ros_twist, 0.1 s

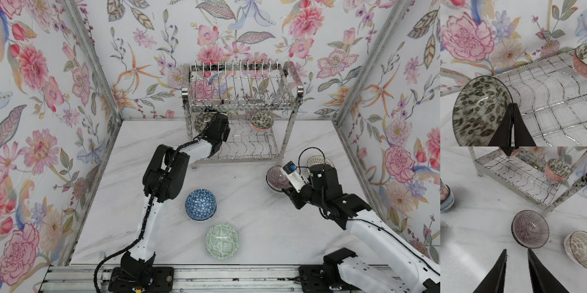R 260 -186 145, 64 37 -67, 60 -78 15, 32. L 597 57 116, 90 -8 -43, -18 -96 -22, 4. Camera -168 60 870, 65 -1 -76, -1 -100 0

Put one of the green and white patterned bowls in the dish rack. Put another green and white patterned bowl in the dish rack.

right_twist: {linear: {x: 0.000, y: 0.003, z: -0.006}, angular: {x: 0.00, y: 0.00, z: 0.00}}
right_gripper: {position: 0.032}
left_twist: {linear: {x: 0.001, y: 0.003, z: -0.009}, angular: {x: 0.00, y: 0.00, z: 0.00}}
left_gripper: {position: 0.000}
